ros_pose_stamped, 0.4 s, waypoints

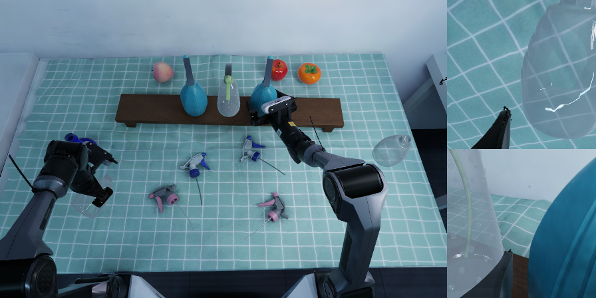R 544 -141 116, 90 38 -20, 39 -92 0, 99. L 248 369 121, -5 27 -96, -51 -83 -21, 98. Camera 22 -18 857, 43 1 -90, -1 -100 -2
right_pose: {position: {x: 0.5435, y: -0.1410, z: 0.1159}, orientation: {x: -0.759, y: -0.153, z: -0.620, w: 0.125}}
right_gripper: {position: 0.0992}
left_pose: {position: {x: 0.2479, y: 0.3690, z: 0.1209}, orientation: {x: -0.956, y: 0.259, z: 0.058, w: 0.124}}
left_gripper: {position: 0.0981}

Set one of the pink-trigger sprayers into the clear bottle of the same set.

right_pose: {position: {x: 0.5134, y: -0.1507, z: 0.1359}, orientation: {x: -0.755, y: -0.153, z: -0.626, w: 0.125}}
right_gripper: {position: 0.0994}
left_pose: {position: {x: 0.2482, y: 0.3690, z: 0.1202}, orientation: {x: -0.956, y: 0.260, z: 0.054, w: 0.122}}
left_gripper: {position: 0.0998}
